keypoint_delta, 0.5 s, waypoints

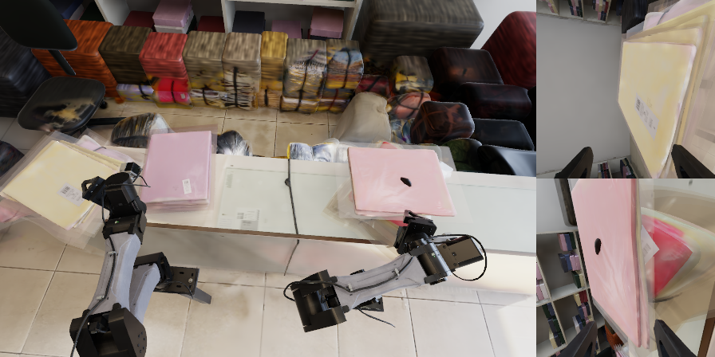R 396 735 263, 15 59 79, -11 81 -58, 53. L -493 731 357, -83 29 48, 33 95 -1, 72. Camera 937, 1 88 48, 100 -1 0

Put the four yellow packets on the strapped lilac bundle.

R500500500500497503499504497 L503517488501527454491524486
